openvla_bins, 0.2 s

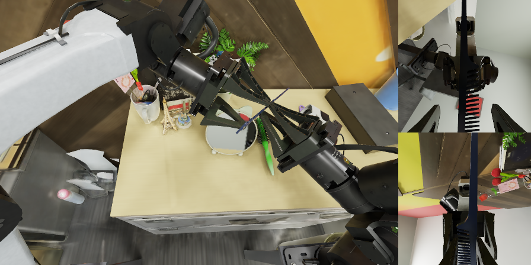R 121 -33 328, -67 -72 19, -36 54 76, 22. L 85 -34 315, 85 53 2, 35 -53 -77, 63. Camera 556, 3 -52 -85

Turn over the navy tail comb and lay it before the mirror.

128 128 128 128 128 128 0 131 130 128 128 128 128 171
